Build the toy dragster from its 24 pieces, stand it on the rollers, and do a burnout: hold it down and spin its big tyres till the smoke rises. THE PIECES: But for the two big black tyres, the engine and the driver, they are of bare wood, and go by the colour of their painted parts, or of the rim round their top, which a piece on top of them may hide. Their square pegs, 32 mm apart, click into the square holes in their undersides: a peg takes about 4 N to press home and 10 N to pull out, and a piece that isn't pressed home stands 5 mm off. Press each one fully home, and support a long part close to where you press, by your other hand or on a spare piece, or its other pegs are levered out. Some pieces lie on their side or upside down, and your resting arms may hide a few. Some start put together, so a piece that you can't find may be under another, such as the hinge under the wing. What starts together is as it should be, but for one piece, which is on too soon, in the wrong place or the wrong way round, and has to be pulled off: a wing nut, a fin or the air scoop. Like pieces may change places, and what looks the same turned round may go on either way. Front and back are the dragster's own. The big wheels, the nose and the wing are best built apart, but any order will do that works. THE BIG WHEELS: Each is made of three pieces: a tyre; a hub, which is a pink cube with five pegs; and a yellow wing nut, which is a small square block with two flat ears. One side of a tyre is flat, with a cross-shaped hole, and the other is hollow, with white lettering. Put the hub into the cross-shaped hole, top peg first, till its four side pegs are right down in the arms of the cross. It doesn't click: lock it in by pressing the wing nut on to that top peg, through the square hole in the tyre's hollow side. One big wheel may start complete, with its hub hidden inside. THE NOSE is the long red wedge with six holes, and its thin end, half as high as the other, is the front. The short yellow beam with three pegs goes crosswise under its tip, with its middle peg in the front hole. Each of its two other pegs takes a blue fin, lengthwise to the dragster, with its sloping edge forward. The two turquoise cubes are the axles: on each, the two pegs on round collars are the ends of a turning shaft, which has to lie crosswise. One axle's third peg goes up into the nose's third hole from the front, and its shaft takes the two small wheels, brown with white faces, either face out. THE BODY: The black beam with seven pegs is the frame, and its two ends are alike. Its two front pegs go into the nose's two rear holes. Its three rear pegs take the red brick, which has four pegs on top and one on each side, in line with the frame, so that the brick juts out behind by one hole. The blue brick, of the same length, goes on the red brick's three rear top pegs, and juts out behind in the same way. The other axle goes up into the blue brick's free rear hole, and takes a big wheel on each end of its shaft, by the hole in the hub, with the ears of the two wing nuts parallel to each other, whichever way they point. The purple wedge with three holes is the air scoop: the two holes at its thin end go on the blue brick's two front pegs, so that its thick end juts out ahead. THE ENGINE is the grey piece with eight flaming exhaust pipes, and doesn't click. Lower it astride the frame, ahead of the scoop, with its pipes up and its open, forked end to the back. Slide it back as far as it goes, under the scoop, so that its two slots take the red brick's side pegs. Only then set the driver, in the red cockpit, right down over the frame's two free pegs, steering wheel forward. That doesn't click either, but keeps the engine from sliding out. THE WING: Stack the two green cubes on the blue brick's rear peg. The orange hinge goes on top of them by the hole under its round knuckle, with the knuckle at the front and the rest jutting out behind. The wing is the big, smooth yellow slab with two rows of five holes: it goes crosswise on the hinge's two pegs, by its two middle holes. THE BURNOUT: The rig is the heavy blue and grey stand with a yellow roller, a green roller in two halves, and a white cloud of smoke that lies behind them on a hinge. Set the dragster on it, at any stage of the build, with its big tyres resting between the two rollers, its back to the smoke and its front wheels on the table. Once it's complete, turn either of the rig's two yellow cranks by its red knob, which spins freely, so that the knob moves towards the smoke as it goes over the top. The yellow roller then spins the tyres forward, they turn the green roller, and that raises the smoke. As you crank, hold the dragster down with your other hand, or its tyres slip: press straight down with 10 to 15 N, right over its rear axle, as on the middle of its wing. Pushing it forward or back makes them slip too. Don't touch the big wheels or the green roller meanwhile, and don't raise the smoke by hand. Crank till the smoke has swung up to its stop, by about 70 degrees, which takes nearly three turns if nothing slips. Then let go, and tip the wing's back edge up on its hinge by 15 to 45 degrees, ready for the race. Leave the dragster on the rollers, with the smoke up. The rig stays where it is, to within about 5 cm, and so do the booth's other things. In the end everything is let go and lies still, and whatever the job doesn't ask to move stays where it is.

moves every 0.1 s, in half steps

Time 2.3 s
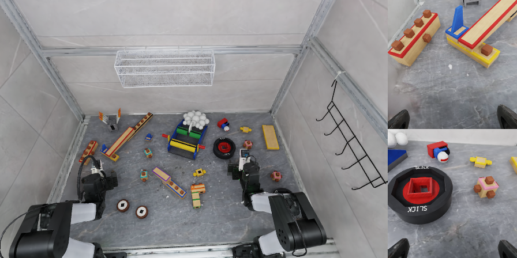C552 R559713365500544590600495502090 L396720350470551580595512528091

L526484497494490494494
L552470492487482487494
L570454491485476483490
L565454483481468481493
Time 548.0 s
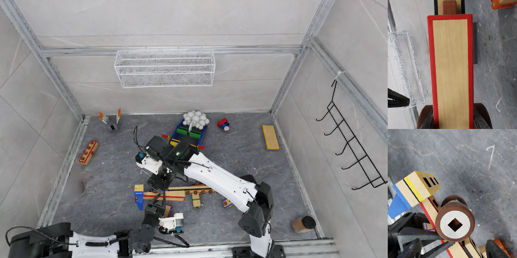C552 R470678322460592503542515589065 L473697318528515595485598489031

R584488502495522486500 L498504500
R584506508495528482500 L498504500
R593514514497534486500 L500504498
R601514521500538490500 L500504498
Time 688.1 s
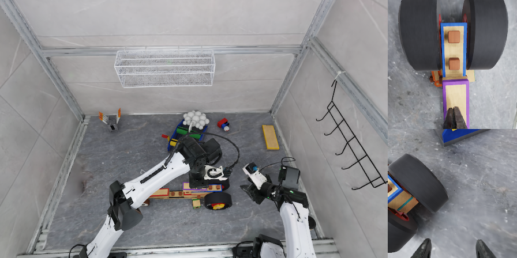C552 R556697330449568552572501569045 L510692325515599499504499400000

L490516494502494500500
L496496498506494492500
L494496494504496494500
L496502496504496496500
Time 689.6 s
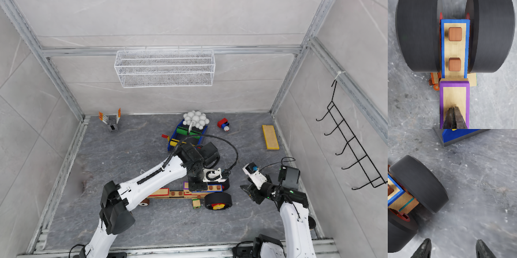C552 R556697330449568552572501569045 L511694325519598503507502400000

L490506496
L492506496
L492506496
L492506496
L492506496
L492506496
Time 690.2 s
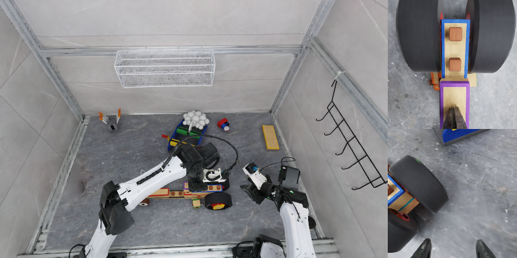C552 R556697330449568552572501569045 L510694325519598503507502400000

L492506496
L492506496
L494506498
L494506498
L494506498
L494506498
L492512496496500506500
L490520496496500508500
L478546489489500518500
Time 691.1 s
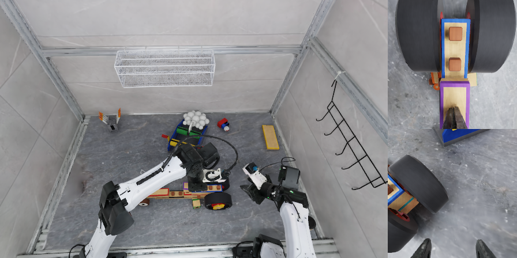C552 R556697330449568552572501569045 L510694325519598504507502400000

L465574482483500527500
L463580480481500531500
L449600472476500541500
L438620465470500549500
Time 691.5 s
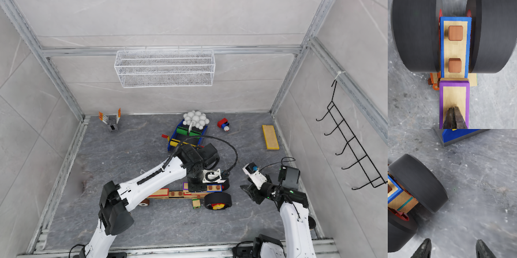C552 R556697330449568552572501569045 L510695325518598503507502400000

L440618465470500549500
L440614465470500547500
L447592472474500539500
L459572476479500531500
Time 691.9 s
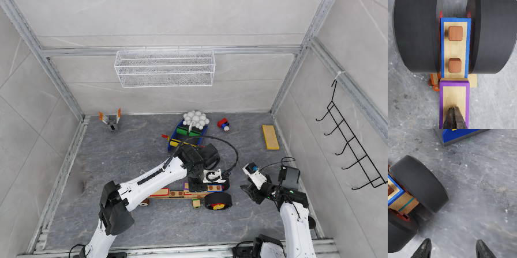C552 R556697330449568552572501569045 L510695325518598504507502400000

L469552483485500523500
L478534489489500516500
L484518491494500510500
L494498496498500502500
L492486498
L492472498
L494472498
L504476504
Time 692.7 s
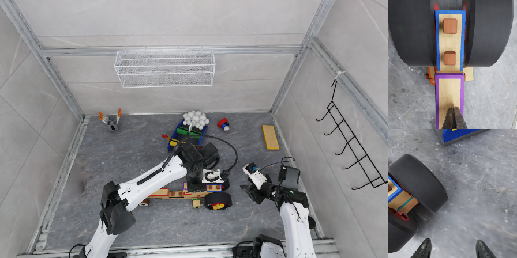C552 R556697330449568552572501569045 L508693324515599501507500400000

L508486506
L510490508
L514490511502500494500
L516488511504500492500
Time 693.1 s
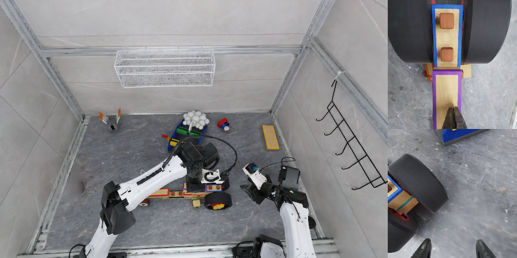C552 R556697330449568552572501569045 L507693323514599500507499400000

L515488513504500492500
L515488513504500492500
L516488511504500492500
L515486513504500492500
L515488513504500492500
L515486513504500492500
L515488513504500490500
L515480521507504482500
L515474527509510472500
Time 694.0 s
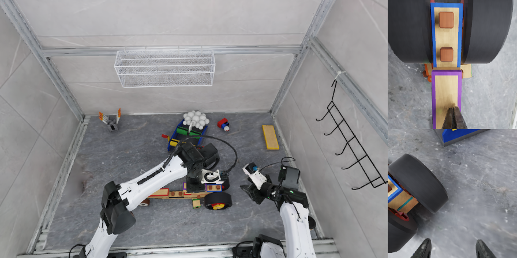C552 R556697330449568552572501569045 L507694323513599500507499400000

L513470523507512468500
L509462518508512466500
L513464519507510472540
L517464517509508476540
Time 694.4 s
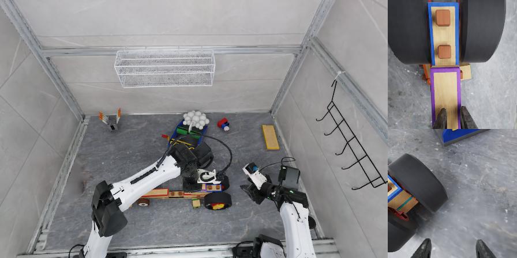C552 R556697330449568552572501569045 L506694323520598498503498400027

L519466517509506480540
L519466517509506482519
L517466517509504482511
L517464517509504482500
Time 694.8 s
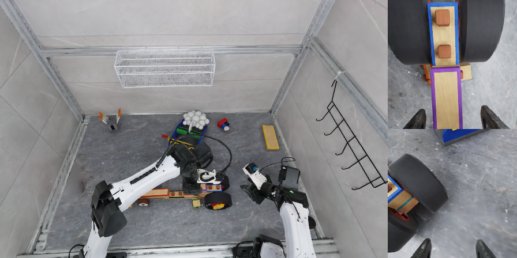C552 R556697330449568552572501569045 L506694323521598498502498400057

L517464517509504482500
L517464517509504482500
L517464515509504482500
L517464515509504482500
L517464515507504482500
L511474515509504478500
L505484514509502472500
L497494512509500470500
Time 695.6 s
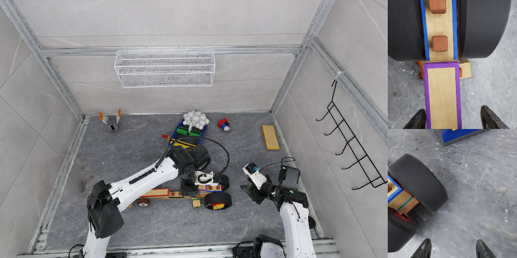C552 R556697330449568552572501569045 L503698322520598497503496400057

L503488518512500464500
L511486523514500463500
L513488523514500463500
L521480523514502467500
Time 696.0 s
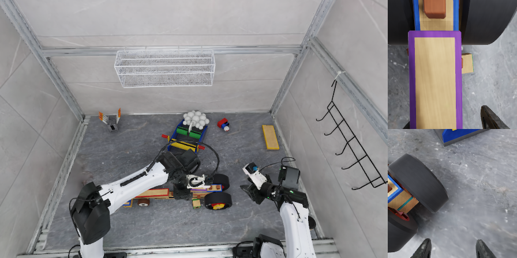C552 R556697330449568552572501569045 L498704321526597498506496400057

L529478523513502471500
L535478524513502473500
L533476522511502474500
L533476522511502476500
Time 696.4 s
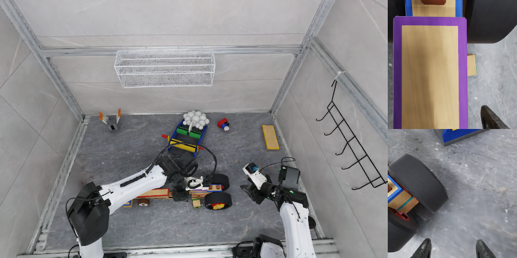C552 R556697330449568552572501569045 L498708321529596499506497400057

L537470522511502476500
L535472520511502478500
L535474520509502480500
L535478518509502480500
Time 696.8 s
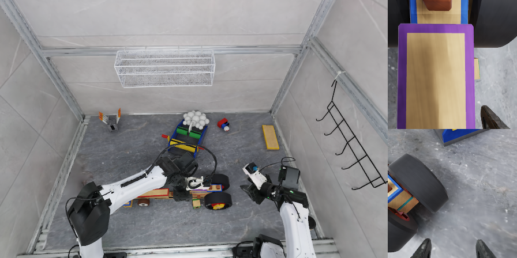C552 R556697330449568552572501569045 L499709322531595500506498400057

L533480518509502480500
L531484517507502482500
L531478517507502482500
L529478515505502484500
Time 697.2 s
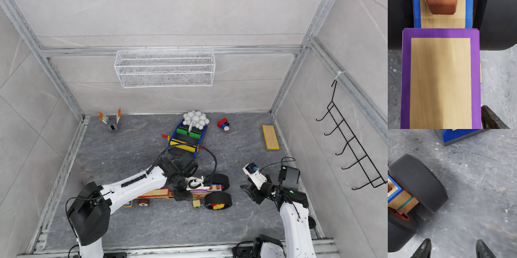C552 R556697330449568552572501569045 L500709323532595501506499400057

L527478515505502484500
L527478515505502484500
L527478515505502484500
L527478515505502484500
L527478515505502484500
L525480513505502486500
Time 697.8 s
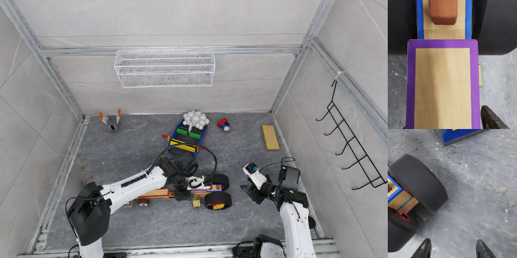C552 R556697330449568552572501569045 L501709323534594501506499400057

L520482511504502490500
L514484509504500492500
L510486508504500494500
L510486506504500496500
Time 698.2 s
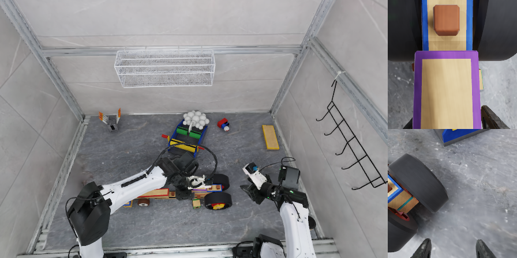C552 R556697330449568552572501569045 L502708324536593502506500400057

L508488506
L508488506
L506488508
L506488506
L506488508
L506488508
L506488508
L506488506
L506488506
L506488506
L512484509
L516482509
L514486507
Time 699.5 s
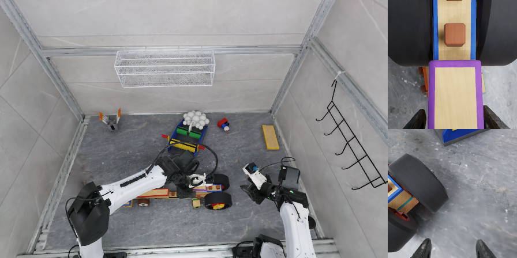C552 R556697330449568552572501569045 L504706325539592504506502400057

hold
L498508496498502504460
L498510496498502504460
L498510496498502504462
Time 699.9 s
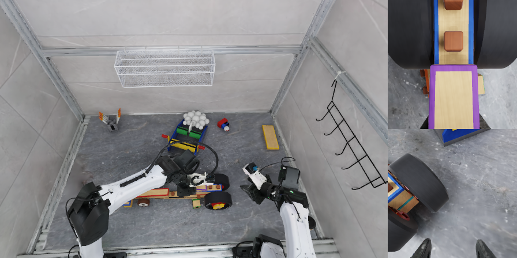C552 R556697330449568552572501569045 L505705325540592503506501400032

L496508500498500504469
L496510500498500504469
L496510500500500504469
L498510500
L496510500
L496508500
L496510500
L496510500
L496510500
L496510500
L496510500
L496508500
L496508500
L496508500
L496508500
L496508500
L492476496498500506490
L488442491498500508490
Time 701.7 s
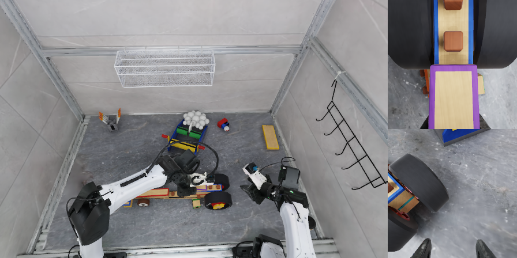C552 R556697330449568552572501569045 L505705325538592503506500400032

L488422491498498508490
L490402492
L482386499504492496490
L470378507508486492490
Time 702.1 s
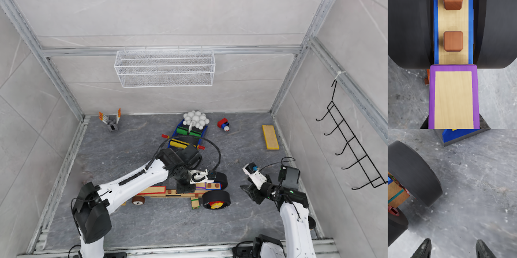C552 R556697330449568552572501569045 L502697324532595501507498400032

L447408518511476488490
L427430527513468487490
L410440532515464485490
L408442532517464485490
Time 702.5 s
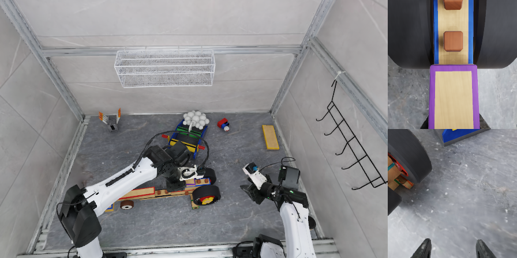C552 R556697330449568552572501569045 L490696326528596503521497402032

L445440528519476483490
L449442526521478481490
L445446526521478483490
L455448520519482483490
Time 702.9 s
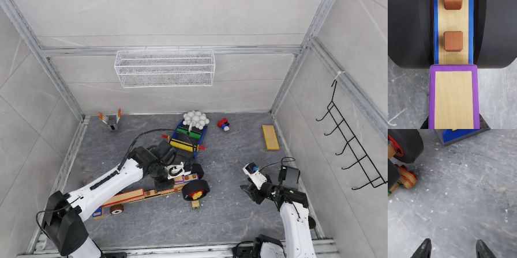C552 R556697330449568552572501569045 L479696328527596508532499405032

L445446524519482485490
L441450525519482483490
L453452520519486485490
L447452520519488485490
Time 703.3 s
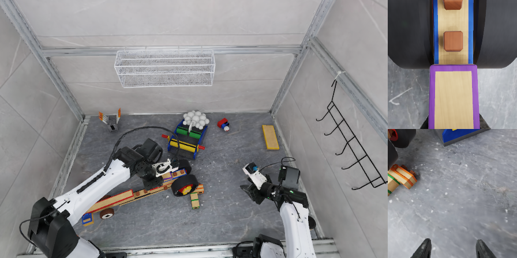C552 R556697330449568552572501569045 L468696330526596512543500410032

L443452519519490485490
L459454514519494485490
L451456516519492485490
L449456516519490485490
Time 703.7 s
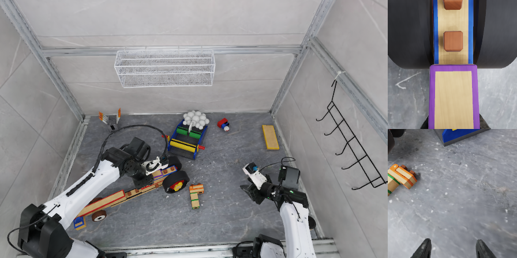C552 R556697330449568552572501569045 L458696331525596514549500413032

L447464514517490485490
L451468516517490485490
L471478515517494485490
L489484514517498485490
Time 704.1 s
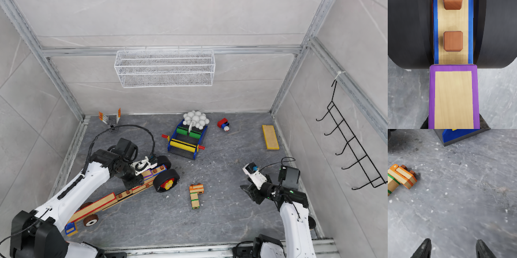C552 R556697330449568552572501569045 L448699332524596515556499417032

L503490514517502485490
L511492517517504485490
L513480519519504485490
L515480521519504485490
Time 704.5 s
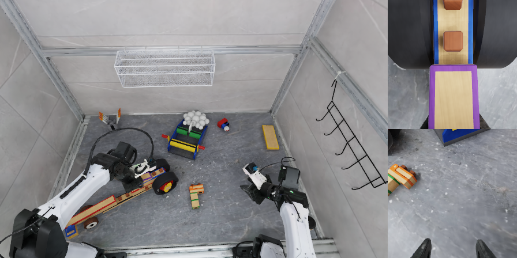C552 R556697330449568552572501569045 L447703331524596514556498417032

L515482521519504485490
L513486519517502487490
L511488515515502489490
L506490510512500491490
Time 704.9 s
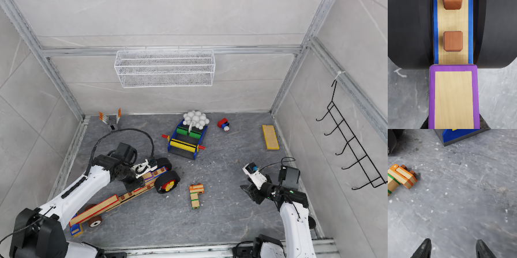C552 R556697330449568552572501569045 L449705333528595516555498417032

L504494508512500493490
L500496508510500494490
L498496506510500496490
L496492506510498496490
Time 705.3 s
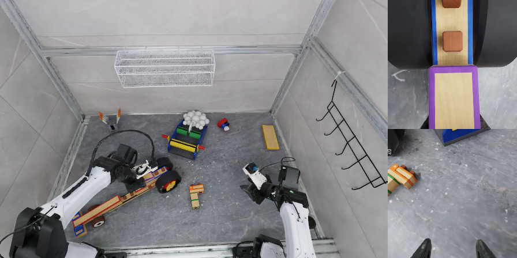C552 R556697330449568552572501569045 L450706333529594517554498416031

L496492506510498496490
L498492508508498496490
L498492510508498496490
L500490510508498496490
L500492510508498496490
L500492510508498496490
L500492510508498496490
L500490510508498496490
L500490510508498496490
L500492510508498496490
L500492508508498496490
L500492510508498496490
R488506503488512493506 L500492510508498496515
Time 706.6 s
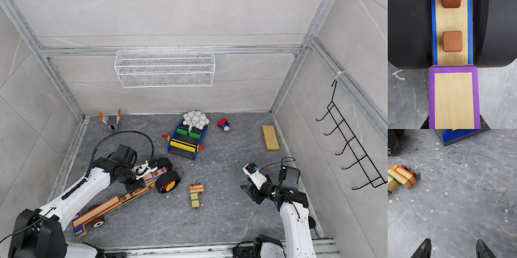C552 R556697330449568552573502569046 L449706332529594518554499416031

R474512509479524487506 L500492510508498496515
R455516514471530483511 L500492510508498496513
R455514524469540479508 L498490504506498496500
R475508527473542479511 L483486475492498502500
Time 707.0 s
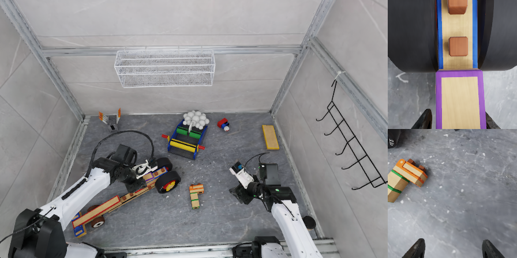C552 R545702328456580540575508566059 L449706334530594520555500416044

R491502528481542479508 L466482446480498507500
R507498524491536484505 L465478438478498509500
R501500514489530485500 L468448449486500503500
R492502508485526485500 L472426463
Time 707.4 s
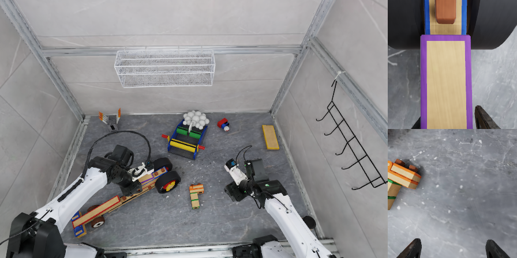C552 R542704329468587537583508555065 L445704328526596512557495418044

R469504511479528481508 L481436485504502490500
R455506514477530477508 L490458498509502484500
R447506518475534475511 L502482504511504478500
R449506518475540473508 L510490510513504475500
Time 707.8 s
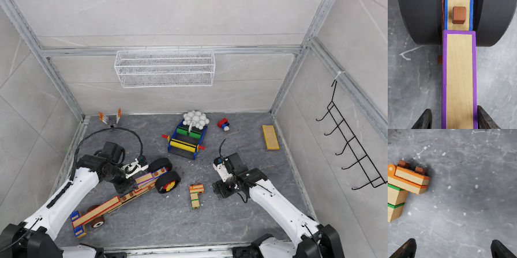C552 R532706329479595525588507548077 L442699329530594516558495419045

R451506518475542473508 L515486525520504465500
R451508514475542473500 L516478537528502455500
R452510510475540471500 L516472549534502453500
R450510506473538471500 L515466559538502454500
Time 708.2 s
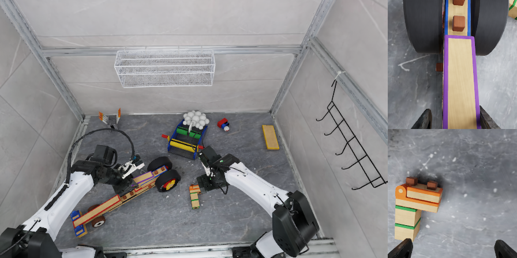C552 R520708331493599512594503533083 L443700331547586522559488420045

R448510504473532477500 L515466561536500460500
R448510500473528485500 L515466559534500461500
R460508496477522487500 L514470549528500467500
R464506494478516491500 L514474543521498469500
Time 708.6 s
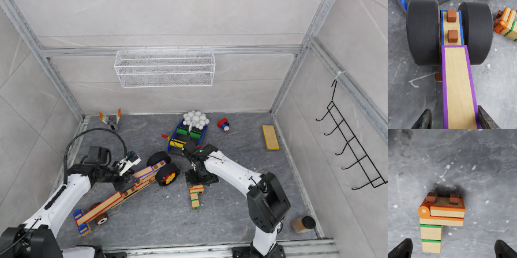C552 R510710334499600500598501522083 L443699337558575531559487420045

R474508493482512491500 L512478537517496473500
R482514491484510489500 L509478532515496477500
R492520490488506489500 L507478528515496481500
R500526490492504492500 L503480526515498485500
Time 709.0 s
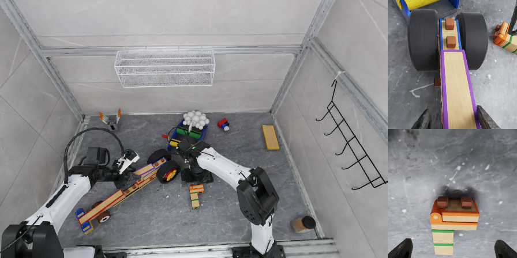C552 R506712334500600493599501517083 L444698340564569534559484421045

R504524490496502492500 L503476524517500487500
R504524492498502494500 L503472524516502491500
R506522492498500492500 L503468524518502493500
R506518492498500492500 L503466522520502493500
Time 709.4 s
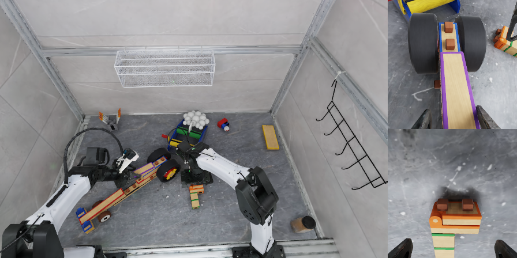C552 R506714334500600493599501516083 L444698341565567536559485421045

R506514492498500492500 L503462524522504493500
R506514492498500492500 L503458524522504493500
R508514492496500492500 L503456522524504495500
R508514492496498492500 L503452524526506495500
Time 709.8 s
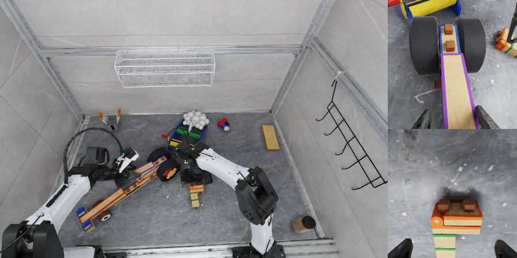C552 R506714334500600494599501516083 L445697342565566537559486420045

R508514492496498492500 L503448526528506495500
R508514492496498492500 L503444526530506495500
R510514492496498492500 L503442528530506495500
R508514492496498492500 L503438528532506495500
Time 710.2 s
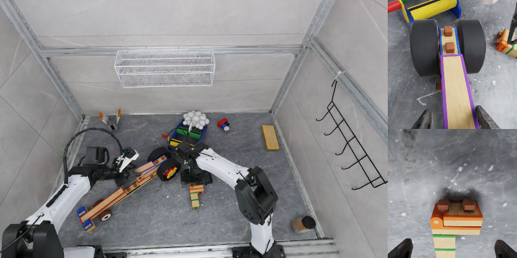C552 R506714334500600493599501516083 L445696342566565538558489419045

R508512492498500492500 L503440526530506495500
R508510492498498494500 L503440526528506495500
R508508492498498494500 L503442524528506495500
R508508492498498494500 L503444522526504495500
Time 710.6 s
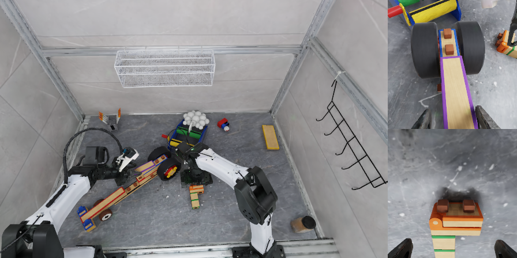C552 R506715333501600493599501516083 L445696343566564539557490419045

R508506494498500494500 L503446520524504495500
R506506494498500494500 L501448520524504495500
R506506494498500494500 L501448520524504495500
R508506494498498494500 L501448520524504495500
R508506494498498494500 L501448520524504495500
R508508494498498494500 L501448520524504495500
